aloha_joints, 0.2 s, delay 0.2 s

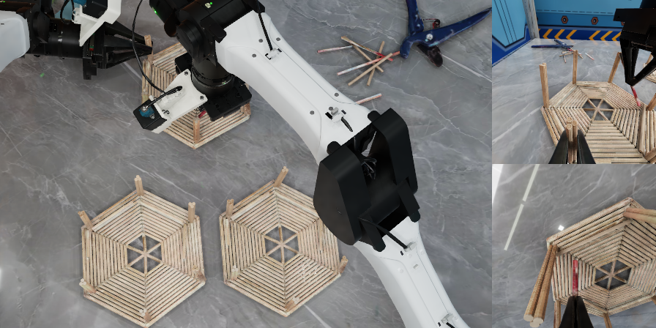R joints 38 145 138 -79 0 -84, 401 0 60, 6 4 -100, 85 52 7, 4. L joints -4 150 111 -32 80 68, 501 103 54, -1 -98 -17, -100 1 3, 9. Camera 0 2 875, 35 -6 -94, -2 -100 5
[-0.076, 2.612, 1.944, -0.551, 1.388, 1.189, 0.10, 0.655, 2.529, 2.415, -1.372, 0.003, -1.463, 0.04]

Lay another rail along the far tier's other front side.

[-0.076, 2.612, 1.944, -0.551, 1.388, 1.189, 0.07, 0.649, 2.522, 2.406, -1.364, 0.003, -1.466, 0.01]
